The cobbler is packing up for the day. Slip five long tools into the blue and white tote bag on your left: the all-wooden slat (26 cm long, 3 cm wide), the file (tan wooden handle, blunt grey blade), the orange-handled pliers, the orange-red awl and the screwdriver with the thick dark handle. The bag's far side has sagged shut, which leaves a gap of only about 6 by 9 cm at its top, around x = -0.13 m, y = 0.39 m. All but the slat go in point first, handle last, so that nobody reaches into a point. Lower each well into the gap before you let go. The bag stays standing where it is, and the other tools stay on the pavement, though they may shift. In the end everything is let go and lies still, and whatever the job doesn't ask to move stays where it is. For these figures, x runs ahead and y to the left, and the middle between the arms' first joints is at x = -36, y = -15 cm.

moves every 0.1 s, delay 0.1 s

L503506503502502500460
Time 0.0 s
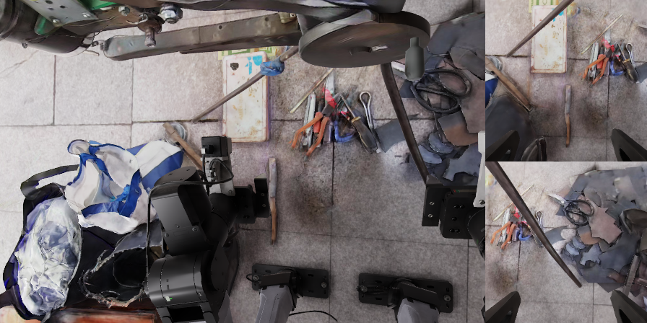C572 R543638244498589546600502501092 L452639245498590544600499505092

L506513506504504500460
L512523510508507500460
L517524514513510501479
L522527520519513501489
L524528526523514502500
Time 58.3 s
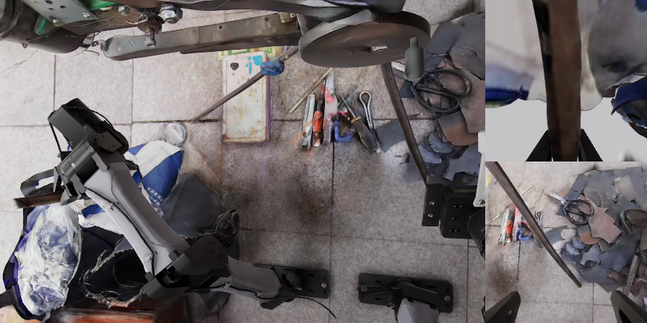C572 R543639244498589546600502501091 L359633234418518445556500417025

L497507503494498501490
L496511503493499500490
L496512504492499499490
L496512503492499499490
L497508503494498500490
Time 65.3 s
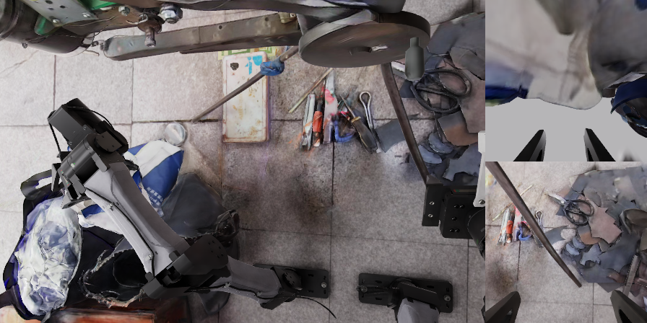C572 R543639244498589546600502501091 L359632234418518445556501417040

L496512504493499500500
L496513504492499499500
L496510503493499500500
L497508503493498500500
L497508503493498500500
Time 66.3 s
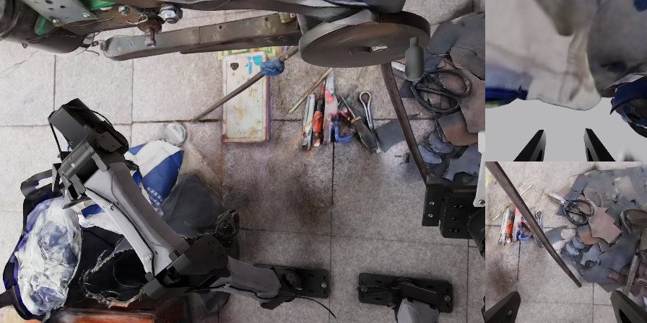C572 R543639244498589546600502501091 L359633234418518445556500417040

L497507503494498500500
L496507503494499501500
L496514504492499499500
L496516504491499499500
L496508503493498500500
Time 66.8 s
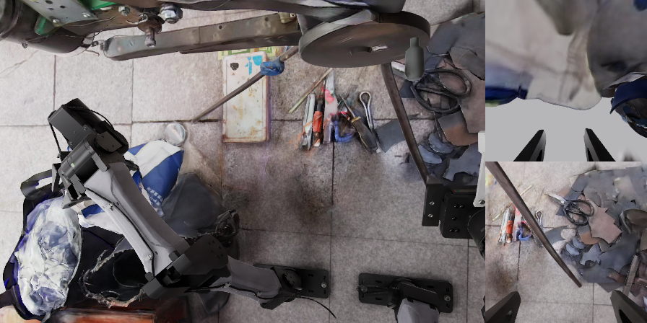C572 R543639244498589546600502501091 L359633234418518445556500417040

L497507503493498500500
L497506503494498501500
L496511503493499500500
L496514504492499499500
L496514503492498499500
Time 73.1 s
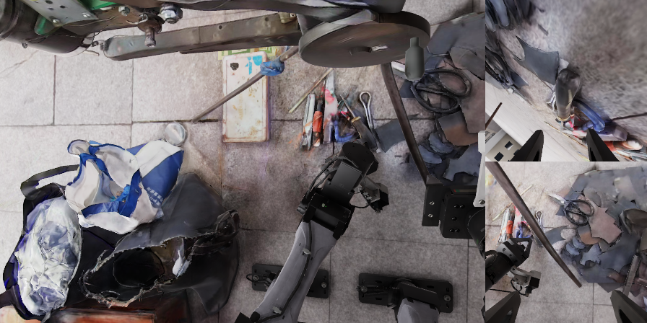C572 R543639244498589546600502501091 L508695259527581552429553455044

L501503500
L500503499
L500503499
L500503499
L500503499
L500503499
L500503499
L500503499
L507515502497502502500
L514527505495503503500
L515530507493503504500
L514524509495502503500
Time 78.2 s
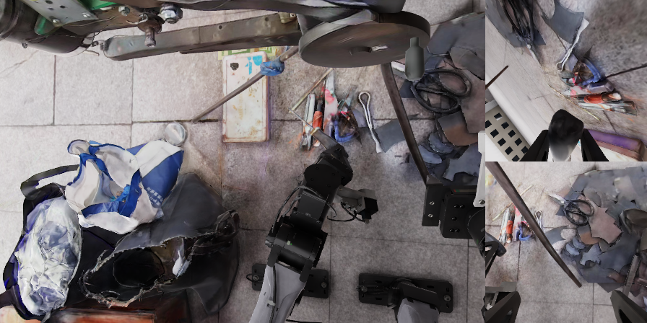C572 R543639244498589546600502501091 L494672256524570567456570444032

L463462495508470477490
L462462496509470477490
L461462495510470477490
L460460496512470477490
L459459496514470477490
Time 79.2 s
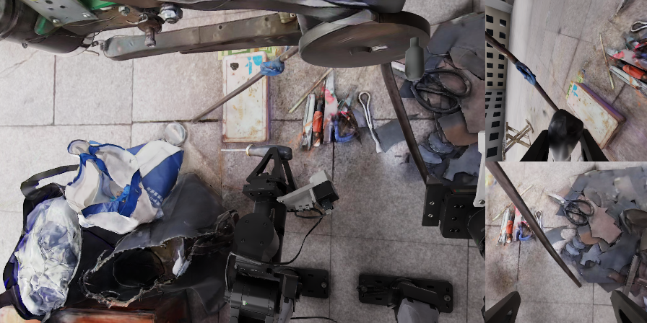C572 R543639244498589546600502501091 L468646255500542591539584461032

L449434495527467479490
L449430493529467480490
L448428491531467480490
L447429487532467481490
L445429484532467482490
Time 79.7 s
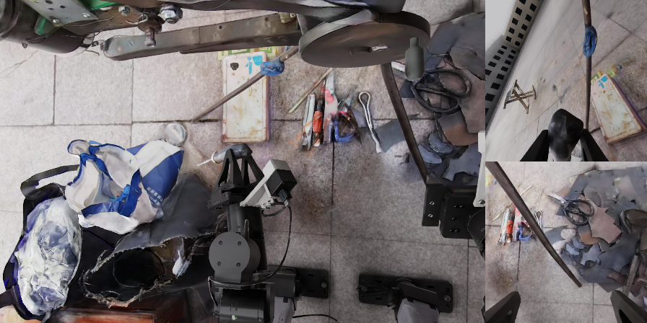C572 R543639244498589546600502501091 L451631255474525593567574498032

L445429482533467482490
L445431481533466483490
L446436480532466483490
L446440479532466484490
L445444476532466485490
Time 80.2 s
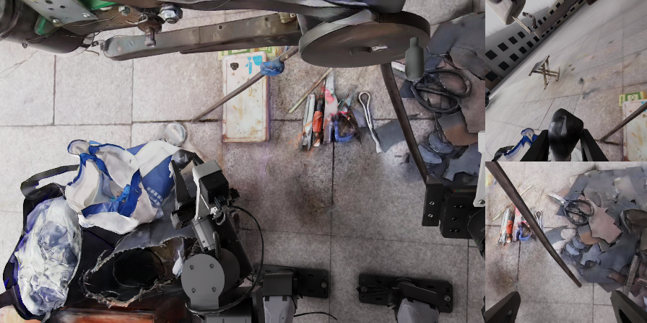C572 R543639244498589546600502501091 L434613251445508583573552543032

L445445473532466486490
L446447471532466487490
L448445467534465488490
L449448466534465489490
L450453465533465490490
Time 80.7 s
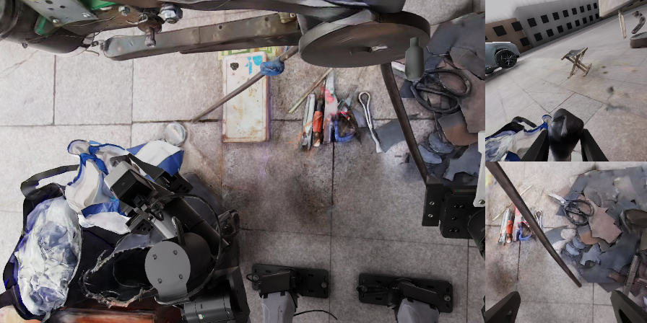C572 R543639244498589546600502501091 L415600248419500559557522579032

L451458464533465491490
L453462462533465492490
L455467462532464493490
L456471461531464494490
L457478461529464495490
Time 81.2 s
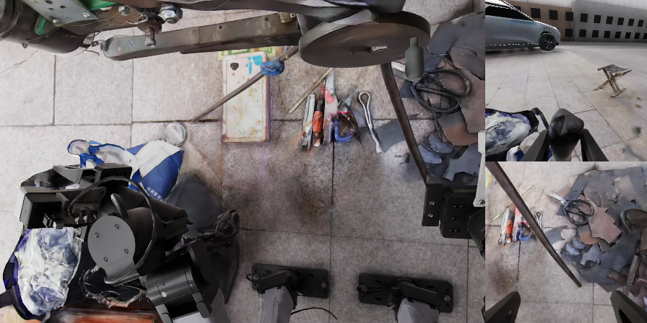C572 R543639244498589546600502501091 L397587243403497523523485596032

L457486460527464495490
L456498460525463495490
L455507461523463496490
L454529465513464494490
L454548468503466492490
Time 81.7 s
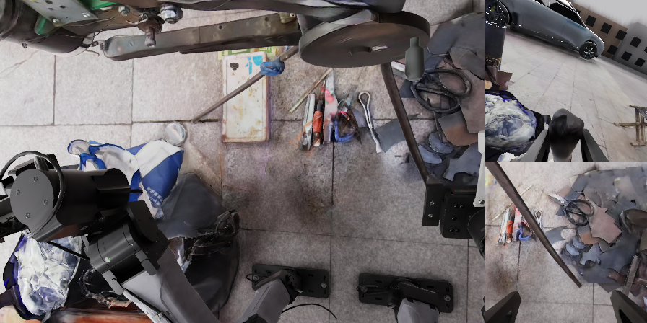C572 R543639244498589546600502501091 L376586235402502483484454588032

L465556475493474489490
L477554480486482488490
L493530482489488492490
L501511481492491496490
L503503482494491498490
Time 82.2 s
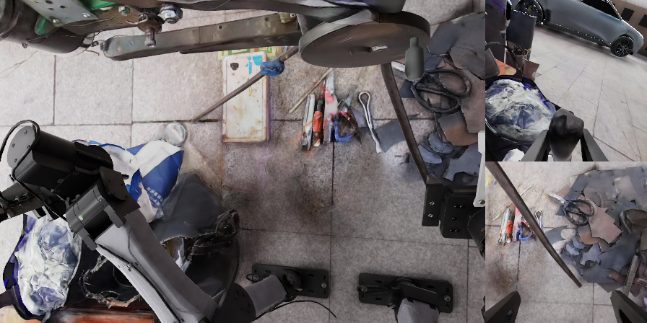C572 R543639244498589546600502501091 L366603234406511467465464586032

L503502483495492499490
L503501483495492499490
L502500484495492499490
L502500484495492499490
L502500484495492500490
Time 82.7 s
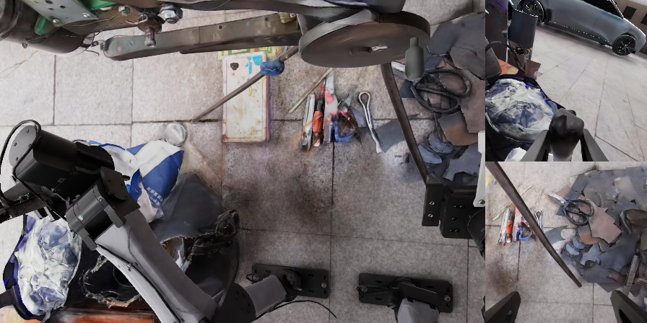C572 R543639244498589546600502501091 L366604234407512466464465586032

L502499484496492500490
L502498484496492500490
L502498484496493500490
L502498484495493500490
L502498484495493500490
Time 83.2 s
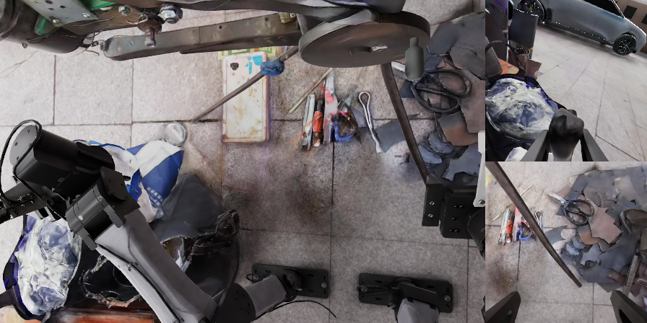C572 R543639244498589546600502501091 L366604233407512466464465586032

L502498484496492500490
L502498484496493500490
L501505483494493499490
L499512482491493497490
L497525485488493494490
L497530488487493493490
L495538494486494492490
L491548499483494491490
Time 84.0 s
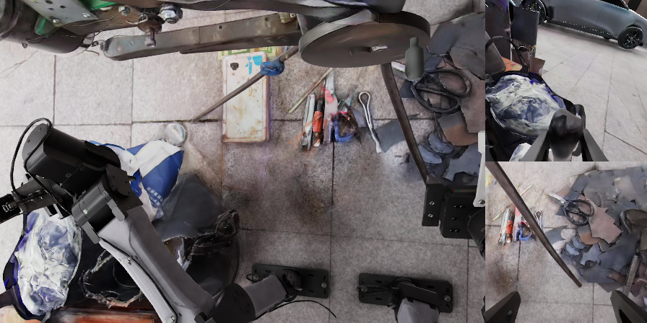C572 R543639244498589546600502501091 L364612233408515464461474588032

L490557501481494489490
L491559500481495489490
L495548496483495491490
L499538492485495493490
L500524491488495496490
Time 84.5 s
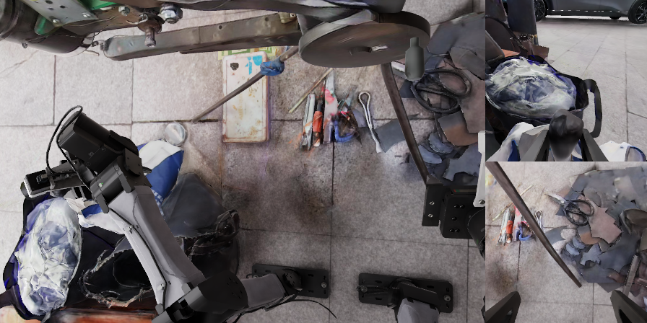C572 R543639244498589546600502501091 L361634237411521461459495591032

L501518490489495497490
L501511490491496498490
L501506489492496499490
L501503489492496500490
L501501490493496500490
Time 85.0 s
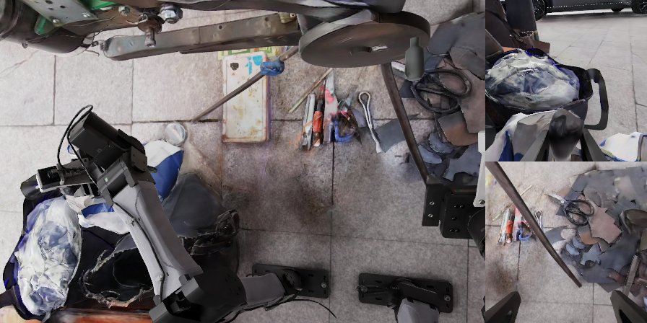C572 R543639244498589546600502501091 L361639237411523460459500591032

L501499490493496501490
L501498490494495501490
L501498490494495501490
L501498490494495501490
L501498489494495501490
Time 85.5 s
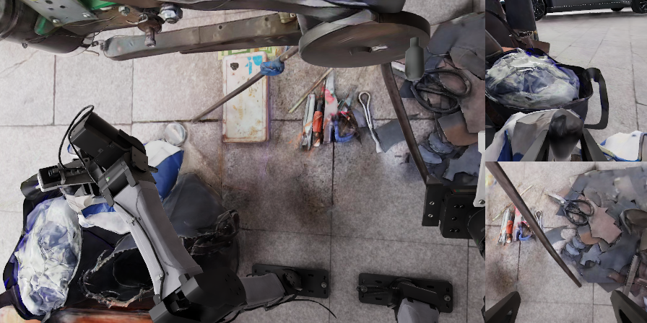C572 R543639244498589546600502501091 L361639237411522460459500591032

L501498489494495501490
L501499490494495501490
L501498490494495501490
L501498490494495501490
L501498490494495501514
L501498489494495501513
L501498489494495501512
L501499490494496500500
L501499490494496500500
L501499490494496500500
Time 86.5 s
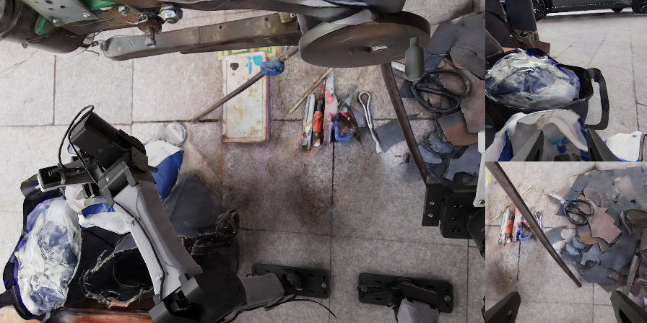C572 R543639244498589546600502501091 L361639237411522460459500591044

L501499490494496500500
L501499490494496500500
L501499490494496500500
L501499491494496500500
L501500493495497500500
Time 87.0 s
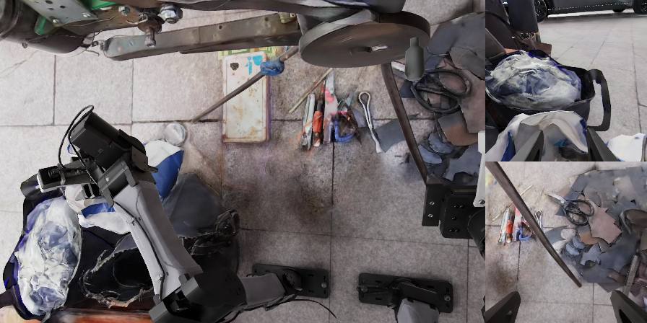C572 R543639244498589546600502501091 L361638236412521457457502590044

L501502495496498499500
L501503497497499499500
L500503497
L500503497
L500503498
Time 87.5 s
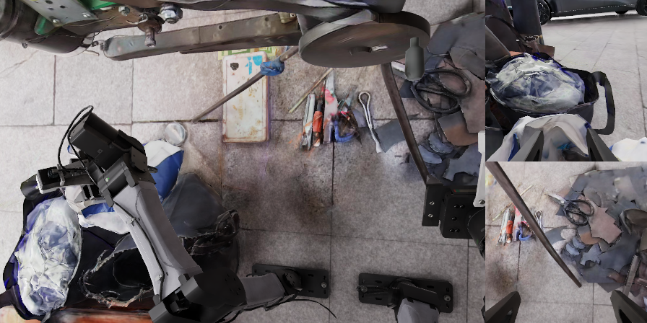C572 R543639244498589546600502501091 L361638236412519456456503590044

L500504498
L501503498
L501504498
L500503498
L500503498
L502491498502500502500
L503479499506500505500
L510459503511502510500
L517440507517504514500
L538432514517513512500
L559429519515520509500
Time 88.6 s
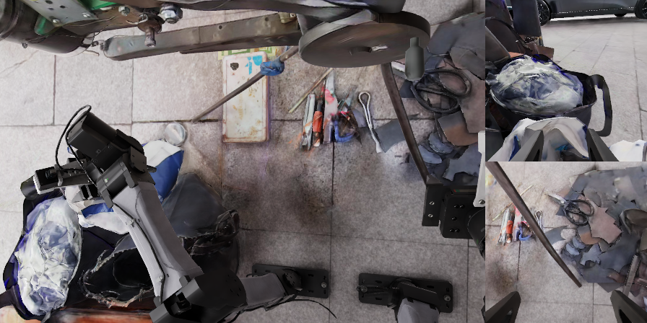C572 R543639244498589546600502501091 L362634237411518458457498590044

L572451519507527501483
L572481519498531494483
L565513518489533488491
L561529520484534485500
L561535519482535484500
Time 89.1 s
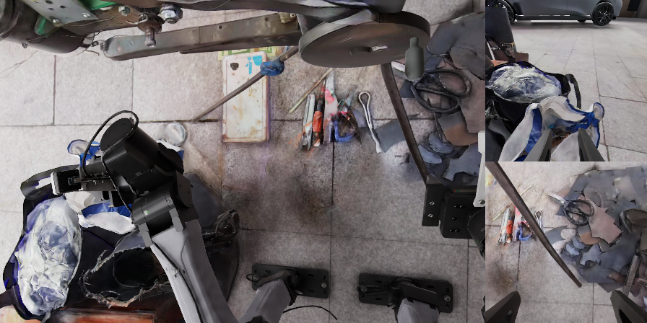C572 R543639244498589546600502501091 L391623244403521492491498600028

L562534516483536485500
L563535513485536485500
L564535511485536485500
L564537511486537485500
L565540511486537484500
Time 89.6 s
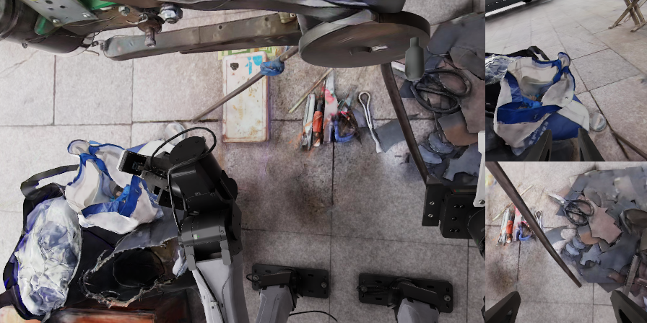C572 R543639244498589546600502501091 L414636249411538526534518592028

L567542510487537484500
L568541510487537483500
L570542508488537482500
L571542506488537482500
L573543505489537481500
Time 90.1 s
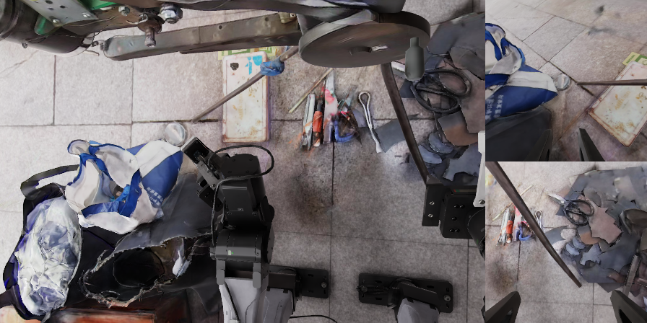C572 R543639244498589546600502501091 L437653252436559550573524565028

L575543504489538480500
L577543504489537479500
L578543503489537478500
L579547504489536478500
L580552506488534478500
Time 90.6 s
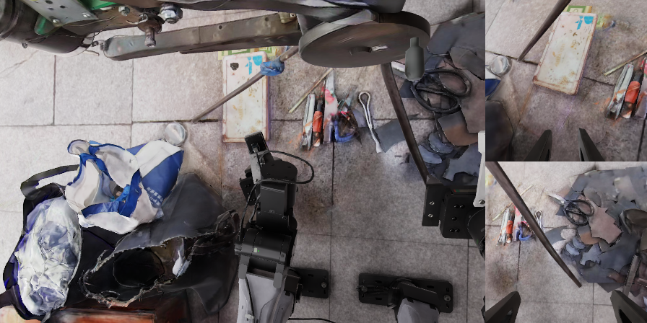C572 R543639244498589546600502501091 L461671253473579556596515525028

L574560510486530479500
L567563513486526481500
L549557514488518486500
L537549513491512490500
L526525511497507492500
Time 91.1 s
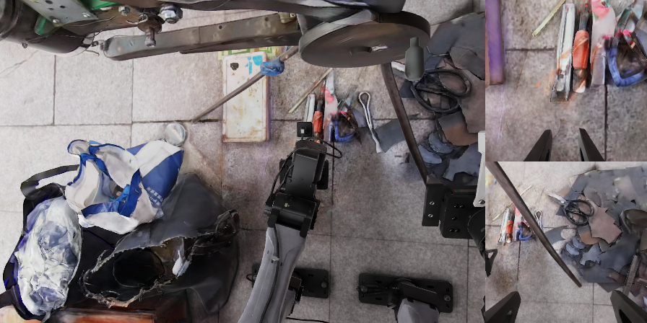C572 R543639244498589546600502501091 L479698255496593536600505498028

L520508509501505492500
L516497506504504492500
L515496505503504493500
L514497503503504494500
L513497502502504494500
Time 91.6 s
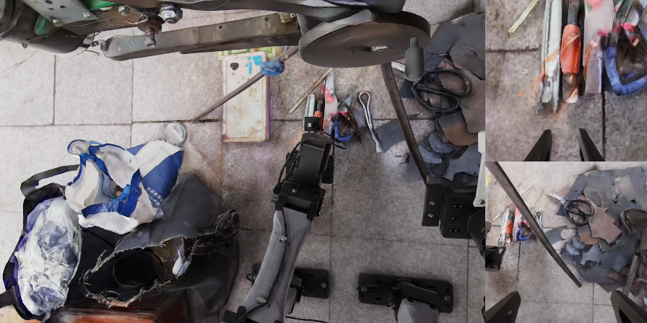C572 R543639244498589546600502501091 L480701257498593536600504497028

L513497501502504494500
L513497501501504494500
L513497501501504494500
L513497500501504494500
L513497501502503494500
L513497501502503494500
L513497501501503494500
L513498500501503494500
L513498500501503494500
L515504502500504494500
L518511504498505495500
L518517505496505495500
L517518505495504496500
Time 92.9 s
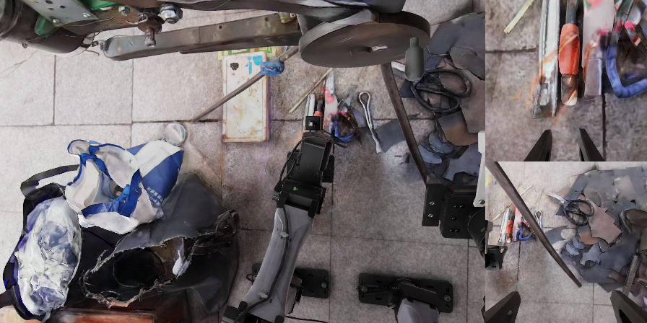C572 R543639244498589546600502501091 L481705257497594533600504496028

L516511508497503495500
L516504510500503495500
L516499510501503494500
L516498509502503494500
L516497508502503494500
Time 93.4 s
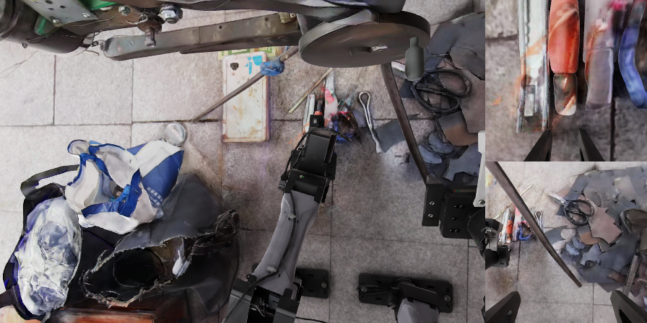C572 R543639244498589546600502501091 L481710257496596528600506496028

L515496507502503494500
L515496507502503493500
L516496507502503493500
L515497507502503493500
L515496507502503494500
L515496507502503494500
L515496507502503494500
L515496507502503494500
L515496507502503494500
L515496507502503493500
L515496507502503493500
L515496507502503494500
L515496507502503494500
L515496507502503494500
L515496507502503494500
L515496507502503494500
L515496507502503493500
L516496507502503493500
L515496507502503493500
L515496507502503494500
L515496507502503494500
L515496507502503494500
L515496507502503494500
L515496507502503494500
L513497506502503494500
L511496505501502495500
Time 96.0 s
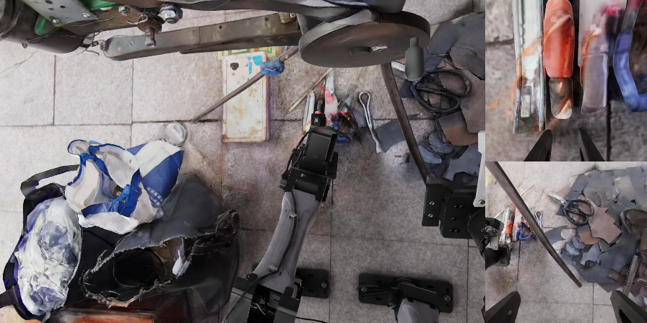C572 R543639244498589546600502501091 L482710258497596528600504495028

L510496504501502495500
L510497504501502496500
L509497503501502496500
L509497503501502496500
L504497504501500497500
L500497505501499499500
L499497507
L500497507
L499497507501499498500
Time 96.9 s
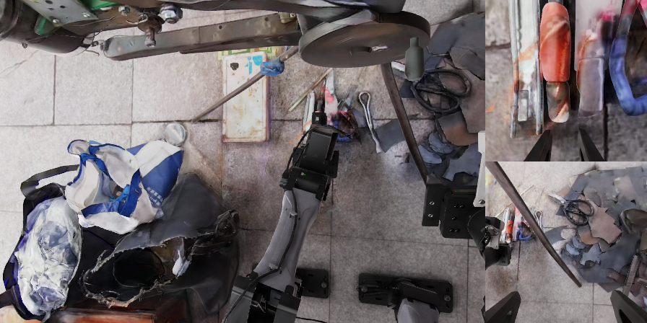C572 R543639244498589546600502501091 L483710259498596528600504495028

L497497506501498498500
L496497506501498498500
L497497506
L499497505
L500497505
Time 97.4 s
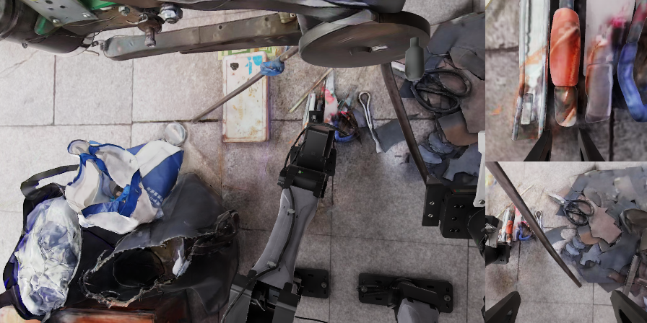C572 R543639244498589546600502501091 L481710260497596528600504497028

L501497504
L501497504
L501497504
L501497504
L501497504
L502497503
L502498502
L502499501
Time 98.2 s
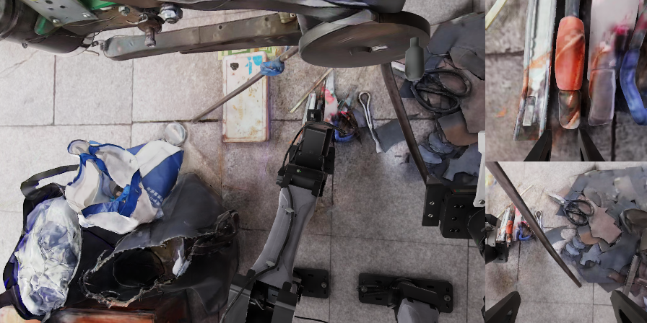C572 R543639244498589546600502501091 L481709261497596529600504497028

L502499501
L502499501
L502499500
L502500500
L502500500
L502500500
L502500500
L502500500
L502500500
L502500503
L503500507
L502499511501499499500
L502499512
L501499511
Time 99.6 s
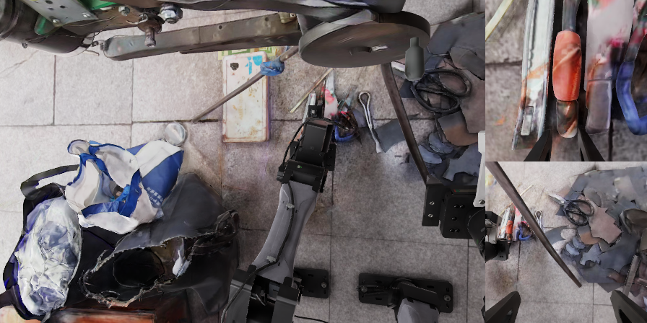C572 R543639244498589546600502501091 L481709264498596529600503497028

L501500511
L501500508
L501500506
L500500503500499500473
L500500501500499500473
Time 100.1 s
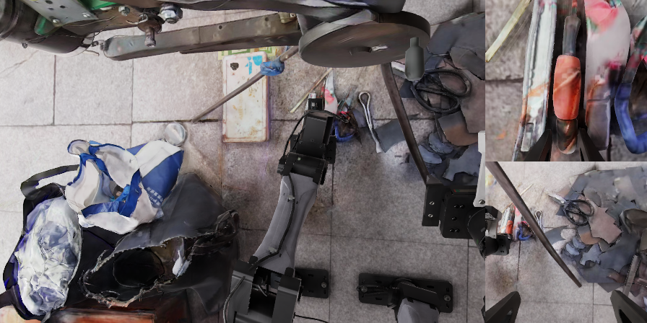C572 R543639244498589546600502501091 L482709267499595530600502498020

L500500499500499500481
L499500499500499500481
L500500499500499500481
L499489495
L499478490
L499464484
L499449481
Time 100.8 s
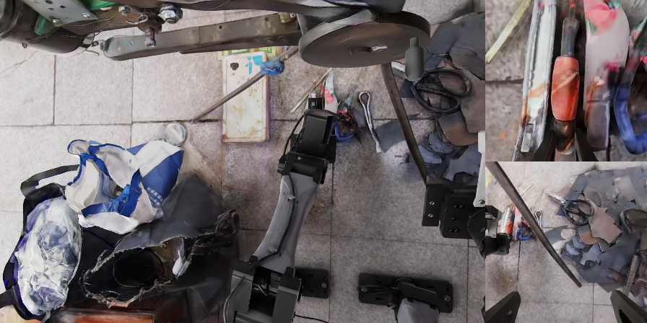C572 R543639244498589546600502501091 L481708266498596529600503498020

L500441480506499499490
L500442478510500498490
L499452476511500497490
L499462474510500497490
L500482477504500498490
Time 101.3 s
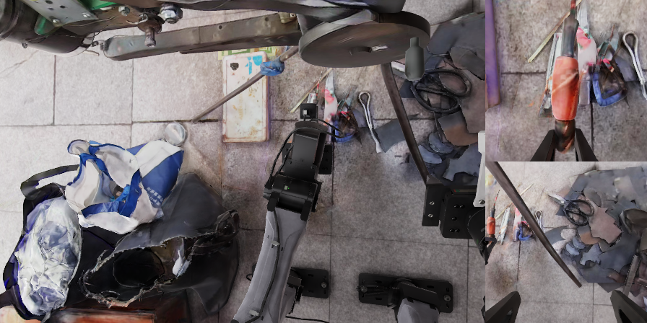C572 R543639244498589546600502501091 L481687263501591542600500498020

L500494482
L501501487
L501503488
L501502489
L501502489
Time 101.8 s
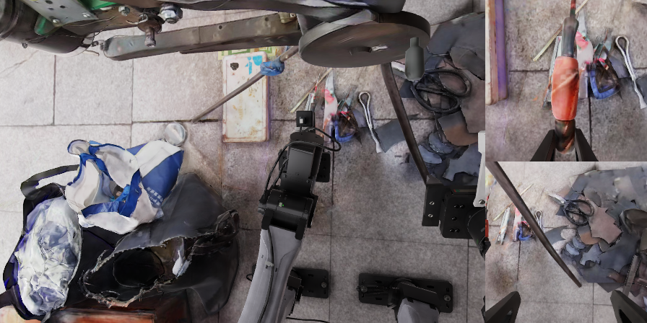C572 R543639244498589546600502501091 L480683260502589545600499498020

L501502489
L501502489
L501502489
L501502489
L501500491
L501497495
L500497498
hold
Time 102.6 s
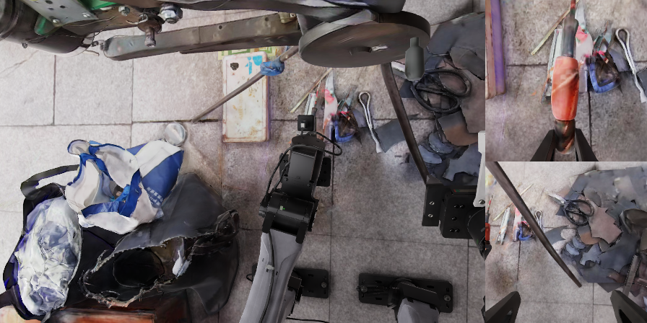C572 R543639244498589546600502501091 L480684258502590543600499497020

hold
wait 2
L491491495499500504490
L483484492498501509490
L469470486496503516490
L457457485495505522490
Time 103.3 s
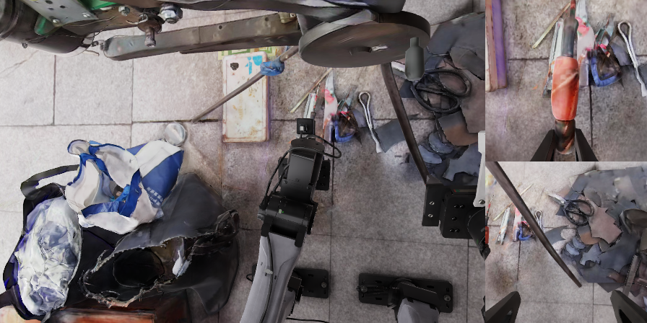C572 R543639244498589546600502501091 L479683254500592540600502496020

L444445482494507529490
L435442476490508533490
L430442471487509536490
L428443469484509537490
L427442470483508537490
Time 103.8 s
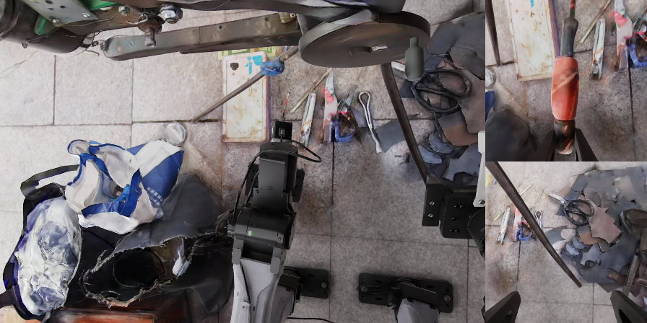C572 R543639244498589546600502501091 L459660250473589536594532489020

L428441472482507537490
L428441476481506537490
L428443479479505536490
L427445481476503535490
L428445480475502534490
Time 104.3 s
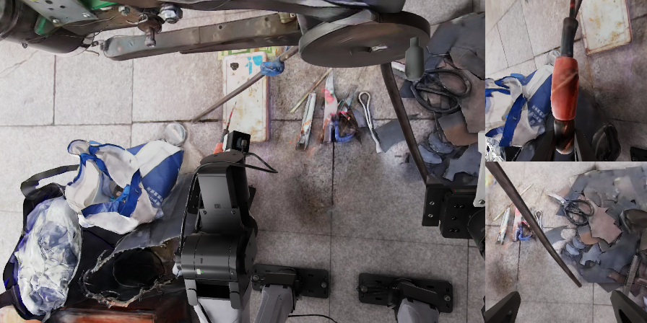C572 R543639244498589546600502501091 L435636243443577528575563480020

L429443479474501533490
L431442477474500532490
L431441477472499530490
L432441477471498529490
L432440478469496527490
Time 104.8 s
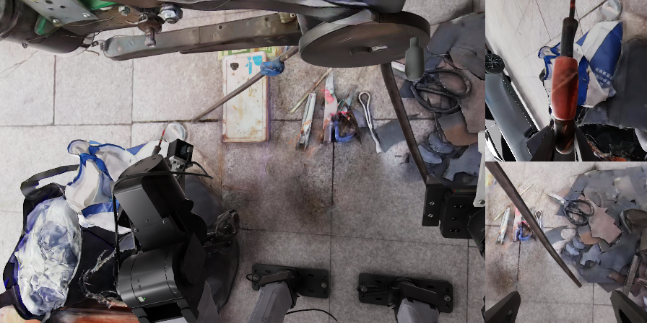C572 R543639244498589546600502501091 L410615235419558511551579465020

L432439479469495526490
L431440481468494524490
L431442481467492522490
L429456481465491515490
L426470481463490510490
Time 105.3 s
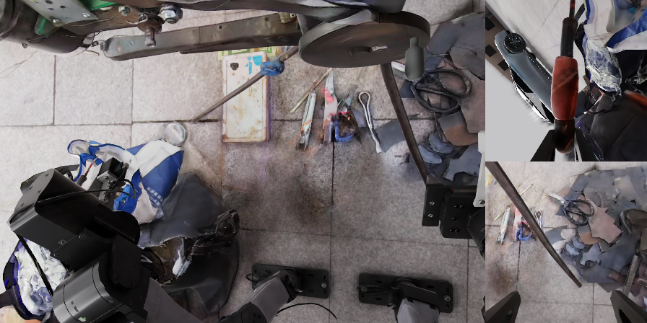C572 R543639244498589546600502501091 L388597227408538492535575444020

L438498486466492501490
L451519492470494494490
L471516498480496495490
L482506500488497498490
L491499499493498501490
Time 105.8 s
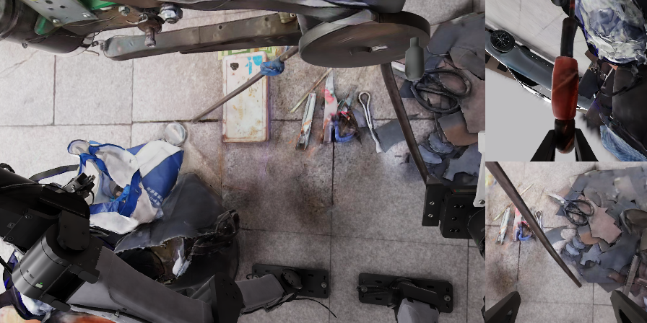C572 R543639244498589546600502501091 L369600223409534475540552425020

L493497496495497502490
L493500496495497501490
L493498496496496502490
L494497496497496502490
L494497496497496502490
